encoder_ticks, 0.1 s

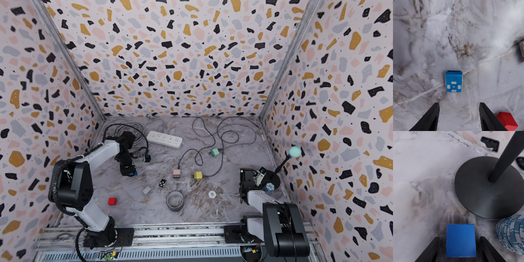R joints -2 68 11 4 30 38, 235 -398 20, 49 -54 -69, -73 -68 1, 51. L joints -9 99 68 -60 -1 63, 292 264 68, -1 2 -100, -95 -31 0, 51. Camera -135 -52 887, 65 -4 -76, -3 -100 3
2030,2825,2174,2099,2388,2478,51,1947,3171,2820,1362,2034,2764,51

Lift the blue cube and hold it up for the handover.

2030,2825,2174,2099,2388,2478,52,1955,3178,2811,1378,2046,2777,52
